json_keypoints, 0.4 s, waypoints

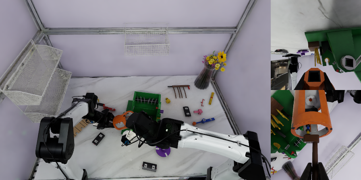R 245 30 256, 79 21 -58, 35 62 70, 9. L 289 153 102, -4 -77 -64, 98 -16 12, 26. Camera -116 60 878, 64 -2 -77, -2 -100 0
{"right": {"points": [150.5, 4.9, 325.3, 239.9, 21.0, 245.4, 250.2, 39.1, 265.9]}, "left": {"points": [294.0, 245.2, 178.9, 311.4, 149.7, 104.7, 266.5, 156.8, 99.2]}}

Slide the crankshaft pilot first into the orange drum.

{"right": {"points": [152.4, 11.5, 316.8, 242.1, 30.9, 238.8, 249.1, 43.5, 252.6]}, "left": {"points": [294.2, 245.3, 179.0, 298.7, 152.0, 103.0, 279.1, 155.1, 100.7]}}
